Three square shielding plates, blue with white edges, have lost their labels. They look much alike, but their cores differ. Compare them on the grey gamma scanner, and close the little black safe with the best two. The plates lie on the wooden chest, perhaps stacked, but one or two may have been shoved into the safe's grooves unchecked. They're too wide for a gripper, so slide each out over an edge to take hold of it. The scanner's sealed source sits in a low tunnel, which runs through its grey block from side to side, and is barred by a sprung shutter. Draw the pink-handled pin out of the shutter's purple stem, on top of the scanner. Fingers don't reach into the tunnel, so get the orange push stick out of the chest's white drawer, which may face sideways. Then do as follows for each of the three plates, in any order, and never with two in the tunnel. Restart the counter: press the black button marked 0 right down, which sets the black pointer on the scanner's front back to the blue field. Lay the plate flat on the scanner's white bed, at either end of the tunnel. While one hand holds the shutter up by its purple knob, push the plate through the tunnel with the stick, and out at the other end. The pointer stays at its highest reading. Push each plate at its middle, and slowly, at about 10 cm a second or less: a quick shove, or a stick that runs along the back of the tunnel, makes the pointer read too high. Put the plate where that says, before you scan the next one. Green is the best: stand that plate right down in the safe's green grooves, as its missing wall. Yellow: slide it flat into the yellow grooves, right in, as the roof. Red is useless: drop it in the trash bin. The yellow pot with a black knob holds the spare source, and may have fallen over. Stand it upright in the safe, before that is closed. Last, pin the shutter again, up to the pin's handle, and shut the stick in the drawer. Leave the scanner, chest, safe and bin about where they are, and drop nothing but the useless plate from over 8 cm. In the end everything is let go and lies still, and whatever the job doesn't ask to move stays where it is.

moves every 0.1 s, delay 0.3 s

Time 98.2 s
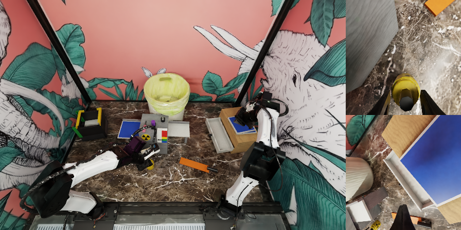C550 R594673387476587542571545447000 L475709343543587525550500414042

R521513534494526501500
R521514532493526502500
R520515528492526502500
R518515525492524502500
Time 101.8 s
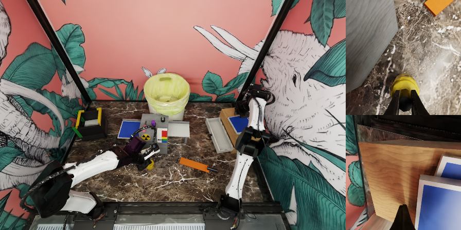C550 R606690412492593535518536409000 L474709342542588524550500413016

R494505503 L479468503505494504490
R494505502 L469471504506490506490
R495505501 L463473504506489507490
R496504499 L458472508507486507490
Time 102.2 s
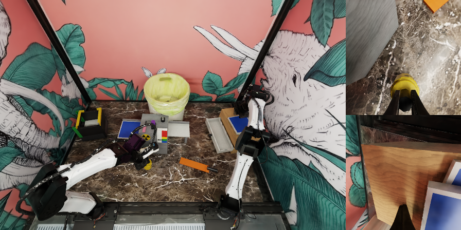C550 R606690413492592537519538409000 L472703341538589524551501414016

R497504497 L456472509507485507490
R497505495 L453473508508484508490
R497505495 L464479506506488506490
R498505490 L464479506507488506490
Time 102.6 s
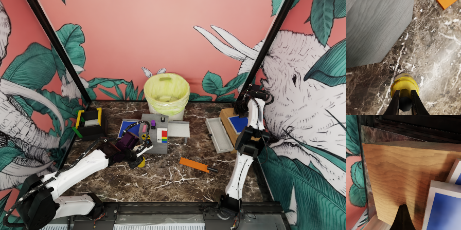C550 R606690413492592537519538410000 L461696342530590531559508420016

R499505486 L462477507507488507490
R500505481497499501500 L456473508508486507490
R499505483496499501500 L466476507508489506490
R499505479494498502500 L465476506508489506490
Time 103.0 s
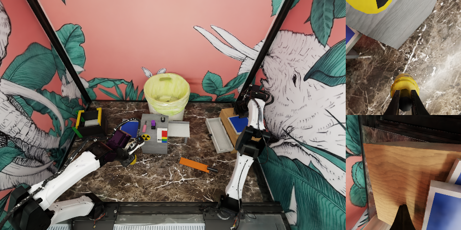C550 R606690413493592540519540410000 L451691343521590537567515427016

R500505475493499502500 L462477506508489507490
R500506471492499502500 L454473508509487508490
R500505472492499501500 L465476507508490507490
R501506472492499501500 L466475506508491508490
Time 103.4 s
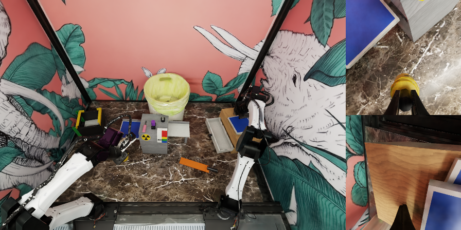C550 R606690413493591542520542412000 L441686345512589544575521437016

R502506470492499501500 L463475507508490508490
R503506467491500501500 L455471508509487509490
R503506470491500501500 L464475506509490507490
R503506470491500501500 L466474507509490507490
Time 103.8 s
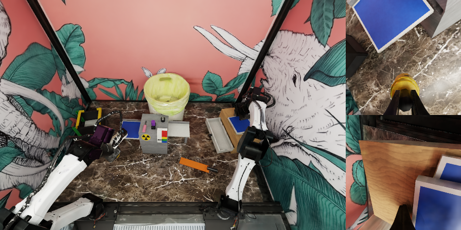C550 R606690409492591541520542412000 L429679347501587549580529448016

R503505470491500501500 L463474508509489506490
R504505467490500501500 L458471510510486506490
R504504467490500501500 L456470515510485505490
R504503467490501501500 L457472519509485504490
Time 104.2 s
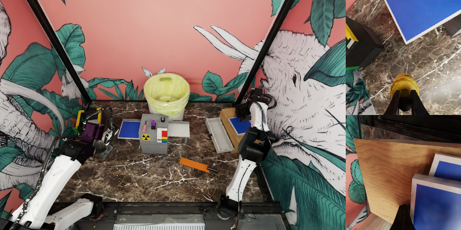C550 R606690407492591541520542412000 L421675349493584553584534457016

R504502468490501500500 L462476520508486503490
R503502471491501500500 L465481527507486500490
R503502472491501500500 L468483533507486497490
R502502474491500500500 L471483533507488496490
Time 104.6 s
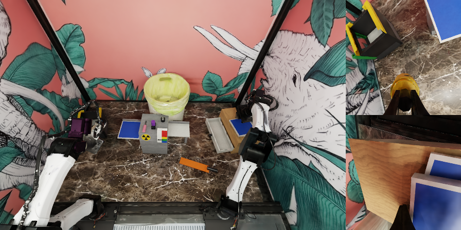C550 R607689404492591540520541411000 L408669353482582555589538474016

R502502475492500501500 L476486538507488493490
R502502476492501501500 L479488541507488491490
R502502476492501501500 L480490543506487490490
R501501476492501501500 L480492545506487489490
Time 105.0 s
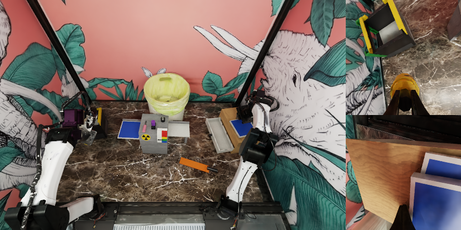C550 R607689403492592539521540411000 L399668361478583552593534485016

R501500476492501501500 L481493545505487489490
R500499478492500501500 L481493545505486488490
R500497482493500501500 L481493544505487489490
R499494484495500500500 L481494541504487489490
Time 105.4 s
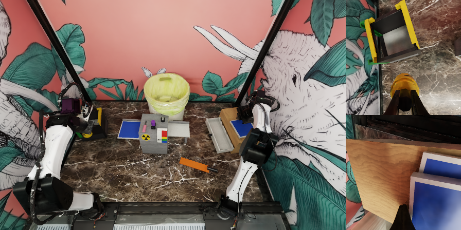C550 R608689401492592538520539410000 L392669376481585548597523498016

R500491487496500500500 L480495540503488489490
R501491490 L485495528503490492490
R501491490 L485499528503491492490
R501491493 L485501528503491493490
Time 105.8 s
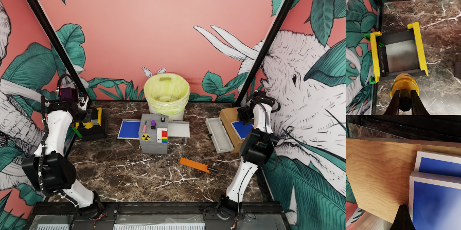C550 R607689400491593535520536409000 L387668389484586548599514508016

R501491494 L484500532504491493490
R501491495 L483509531504492494490
R501492495 L484516526503493495490
R501492496 L487522518503494497490
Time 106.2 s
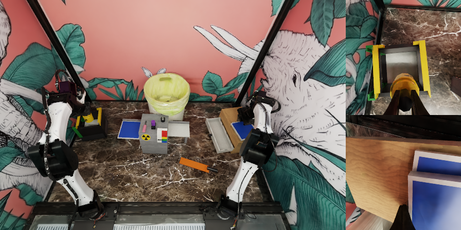C550 R607689398491594534520535408000 L383670399487586549599506515017

R501493499 L490522514504495498490
R501493500 L492519509504496499490
R501493501 L493517506504497500490
R501494501 L493512505504497501490
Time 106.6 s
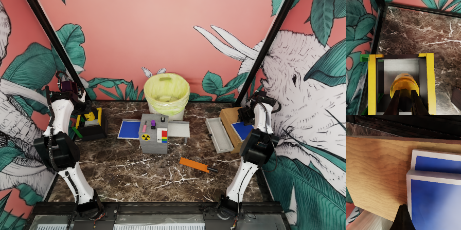C550 R607689397491594532520533408000 L381678404489588547598502519017

R501495502 L493509505504498501490
R500495502 L493504504504498501490
R500496503 L493502504505498501490
R499498503 L493503503504498501490
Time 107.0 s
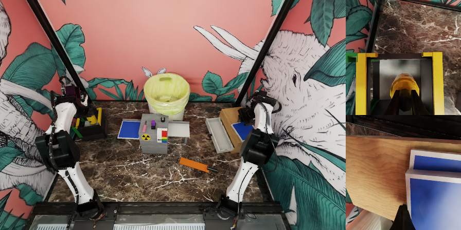C550 R608688396491595531520532407000 L381685404490589545598501520017

R499499503 L493503502503498501490
R499499503 L493500502504498501490
R499500503 L493499503504498501490
R499500503 L494498502503498501490
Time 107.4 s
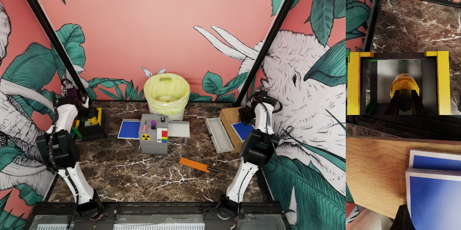C550 R608687396492595531520532407000 L381689404490588546598501520017

R499500503 L494495502504498501490
R499500502 L494494502504498501490
L494494502504498501490
L494493501503498501490
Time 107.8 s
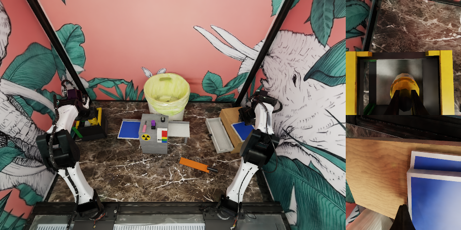C550 R608687397492594532520533408000 L381690404490588546598501520017

L494493501503498501490
L496493501503498501490
L498494500
L499494500
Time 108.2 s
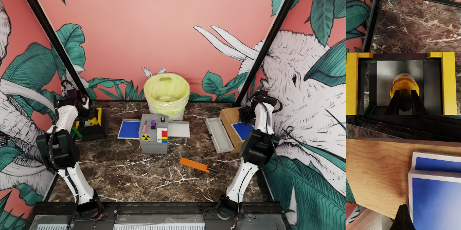C550 R608687397492594532520533408000 L380690405490588547598500521017

L499493500
L500494500
L500496500
hold
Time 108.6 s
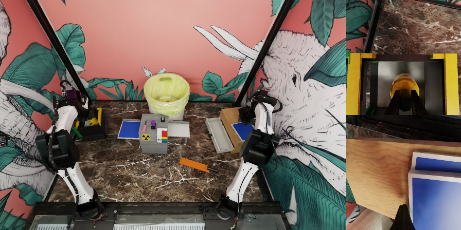C550 R608687397492594532520533408000 L380689405489587548598500521017

hold
hold
hold
R500501500501499500500 L500501501
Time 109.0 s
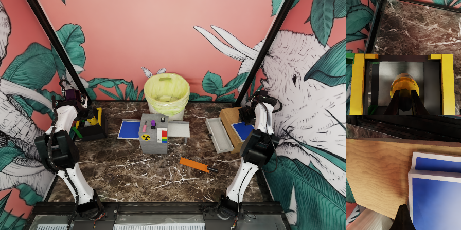C550 R608687397492594533520533408000 L380688405489587549598500522017

R500501501502498500500 L500502502
R499503499502496500500 L499506501
R498505496502494500500 L499510501
R498507492502494500500 L498515501
R499506491502494500500 L498520499
R501504491501496500500 L498521499
R502503491 L498520499
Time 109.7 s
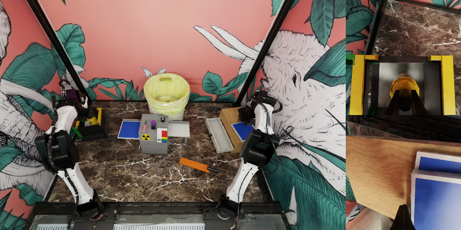C550 R607688396491594534523535409000 L380689405489586549598500522017

R502504492 L498515500
R502504490 L498510500
R503504488 L498505501
R503503487 L498505500
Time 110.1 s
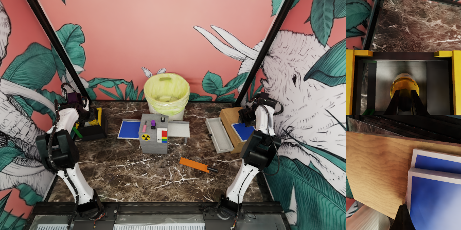C550 R608688395490593536525537411000 L380694404489587548598500522017

R503502486497499500500 L498505499
R502501487497499500500 L498505499
R502501487497499500500 L499505499
R501502488496499501500 L500504499
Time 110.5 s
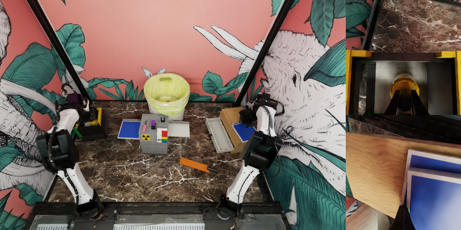C550 R609687394490592537526538411000 L380695405489586549598500522017

R500503489496499501500 L500504499
R499504490496500501500 L500503499
R499504490496500501500
R499504490496500501500
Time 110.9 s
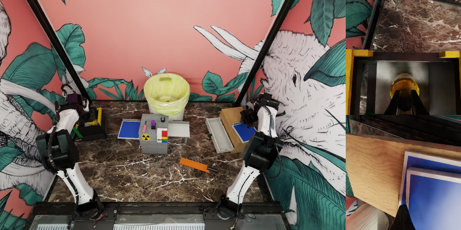C550 R609686393490592537526538411000 L379695404489586549597500522017

R499504490496500501500
R499504491497500501500
R499504493
R499505495
R499505497
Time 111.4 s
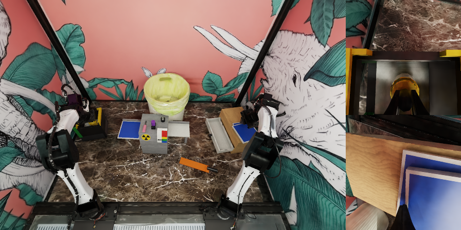C550 R609686392490593536526537411000 L379695404489587549598500522017

R500505499
R500505499
R500505499
R500505499
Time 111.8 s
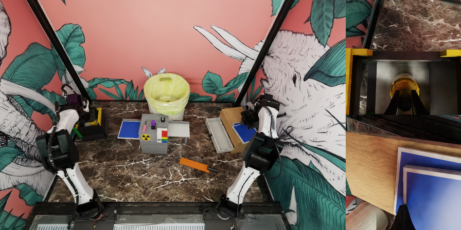C550 R609686391489593536526537411000 L379695404489587549598501522017

R500505500
R500504500
R500504500
R500504500
R500504500
R500504500
R500504500
R500501501
R499497501
R498496506
R497495510
R498495510
R499495510502500499500
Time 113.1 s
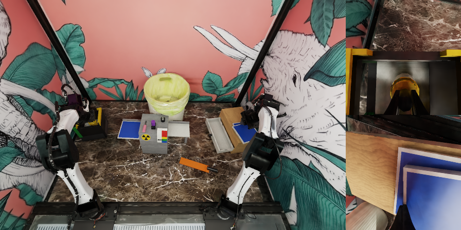C550 R609686391489593535526537411000 L379695404489587549598501522017

R499495511503500499500
R500498510503500499500
R500501510503500499500
R500501510503500499500
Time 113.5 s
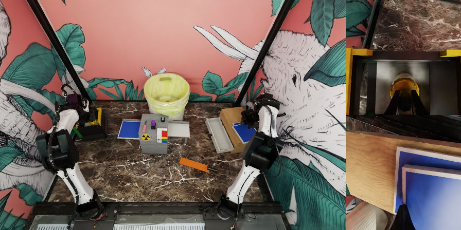C550 R609686391488593534525535410000 L379695404489587549598501522017

R499504510503500499500
R499507509503500499500
R499510508
R499509508
R499509509
R499509508
R499509508
R499509508
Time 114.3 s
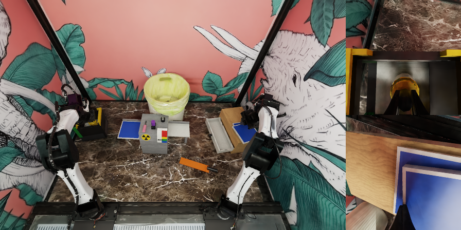C550 R609686391489593535526537411000 L379695404489587549598501522017

R499509508
R499509508
R499509508
R499508507 L500501500500500500521
R499506506 L500501500500500500521
R499502504 L501501500499500500517
R499497503500500500500 L501501499
R499493502 L502499495497500499500
R499489502 L504498491496500498500
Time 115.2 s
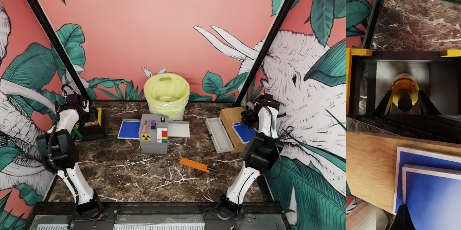C550 R609686391489593535526537411000 L379696404489587549598501522036

R499488508 L505485488495500498500
R498488514502499499500 L505472487496500498500
R499488516504499499500 L506459491500501498500
R498488513505499499500 L507453494504501498500
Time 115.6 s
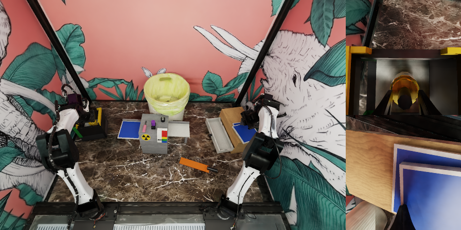C550 R608686389488594532525534409000 L380695403490588546598500522036

R498488511505499499500 L509450494507502497500
R499488511505499499500 L509457494507502497500
R499488511505499499500 L511458491511502493500
R499488511505499498500 L512462489515503489500
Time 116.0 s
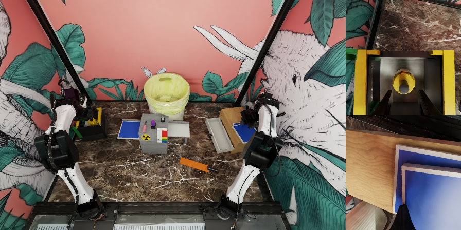C550 R608686390488594531526533409000 L380684403491588547598499521036

R499490510505499498500 L514471485517503483500
R499494508503500499500 L516479484518504480500
R500495506 L518485487520504478500
R502496505 L520486490521505478500
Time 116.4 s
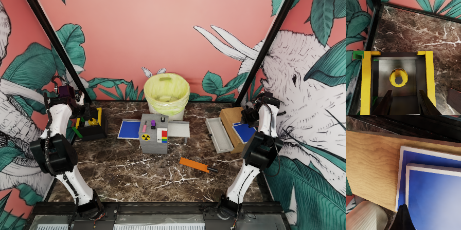C550 R608684392488594533526535410000 L382677400499584555598489519036

R501499503 L520483491523506478500
L519478493524506478500
L519476493525506478500
L519475492525506479500
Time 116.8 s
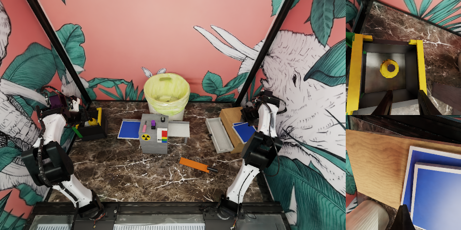C550 R608682393489593535527536411000 L385680394517575564593466515036

L519475491525507479500
L518474490526507479500
L518474489526507480500
L518475487525507480500
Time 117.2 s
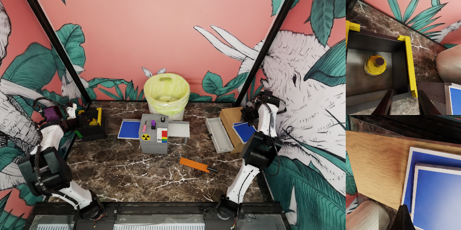C550 R608683393489593535526536411000 L389680390533557575583444507036

L520475485523507480500
L520476483521506480500
L523478480518506480500
L526480478515506481500
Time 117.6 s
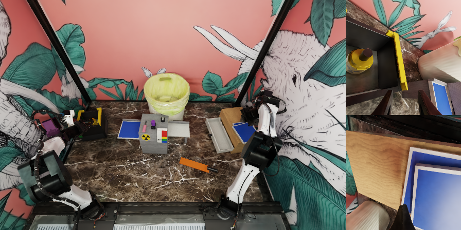C550 R608683393489593535526536411000 L392681386544535582567426495036

L529483476511506481500
L532486474508506480500
L536489472504506480500
L539491471502507480500
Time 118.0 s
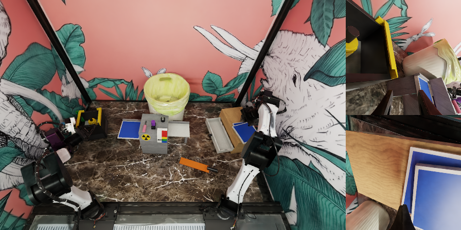C550 R608683393489593535526536411000 L398683380552518584548413489036

L530487480502506486500
L530489479502506488500
L532493478500506487500
L530498478499505489500
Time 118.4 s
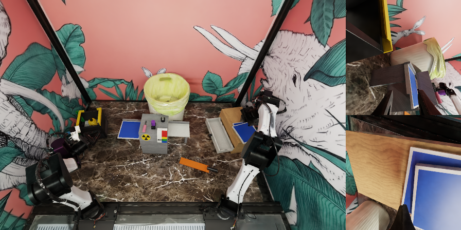C550 R608683393489593535526536411000 L408686372557508582527404491036

L529500479497505489500
L524501482497504490500
L524505482496503490500
L520505485497502491500
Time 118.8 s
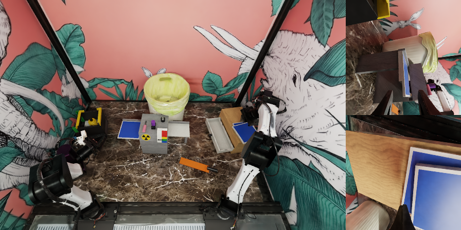C550 R608683393489593535526536411000 L415686367561504579514401494036

L514501489499501494500
L512497495501501497500
L512495498502501498500
L513496499
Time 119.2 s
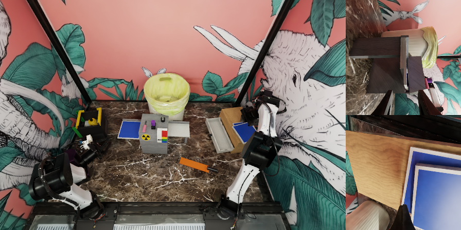C550 R608683393489593535526536411000 L422690363564503577504400500036

L512498499501501498500
L511498499
L511498499501500499500
L510498499
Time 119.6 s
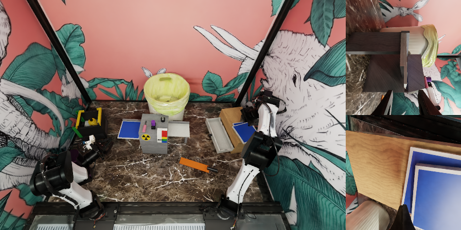C550 R608683393489593535526536411000 L425690363566501575501400501036

L507497498
L504497497
L502498496
L503497496
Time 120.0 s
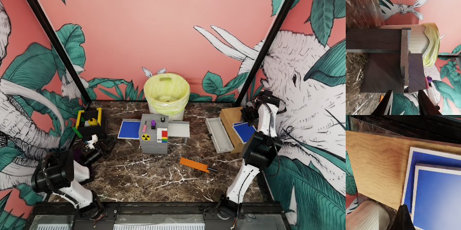C550 R608683393489593535526536411000 L427690364566501575501400501036

L503498496
L503498496
L503498496
L503498497
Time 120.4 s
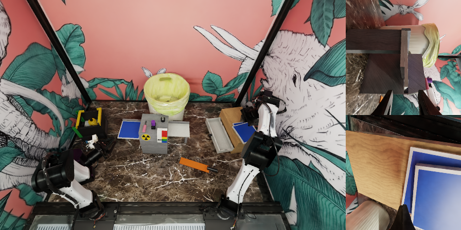C550 R608683393489593535526536411000 L427690364565501576501400501036

L501498498
L500498499
hold
hold
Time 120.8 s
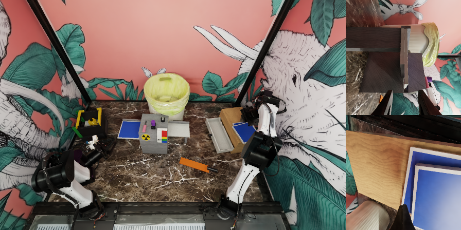C550 R608683393489593535526536411000 L428690363566501576501400500036

hold
R500501500 L502499504
R501503501501500500500 L504499508500499500500
R500506501 L508499512
R500508501 L508498516
R499510499 L507499517
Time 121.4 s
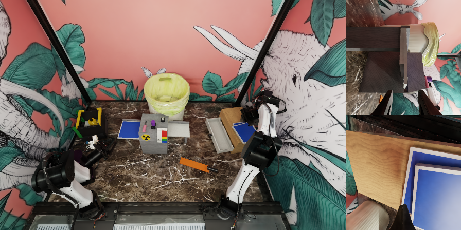C550 R608683394489593535526537411000 L429690364566500575501400500036

R499507499 L503501515
R499506499 L502505512497499499500
R499505499 L502506511496499499500
R498506498 L504506512496500499500
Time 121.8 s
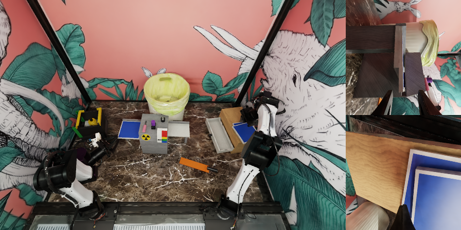C550 R608685394489593535526536411000 L432688367566499575502400497036

R498505497 L505506512497500499500
R498504497 L505506512497500499500
R498500498 L503507509497500499500
R498499498 L501504507
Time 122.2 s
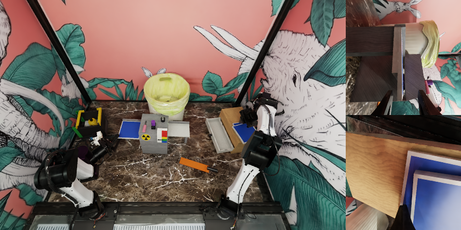C550 R608688394489593534526536410000 L434688369566499575501400497036

R498499497 L499504506
R498499496 L499504506
R498499496 L500504505
R498499496 L500504505
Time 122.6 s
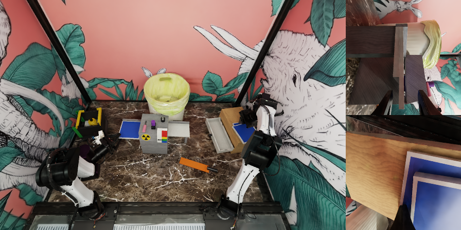C550 R608688394489593535526537411000 L434688370566499575501400498036

R498499496 L500503504
R498499496 L500503502
R498499496 L500503501
R499500496 L500502500
